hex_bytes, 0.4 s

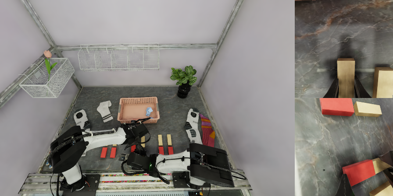R -87 772 173, -49 77 41, 20 -36 91, 0. L -91 776 276, -1 95 31, 100 0 1, 24. Camera 790, 0 77 64, 100 0 0

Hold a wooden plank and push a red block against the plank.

8007AD7D3800800800FFF7F57F37DF8067E880AFFF
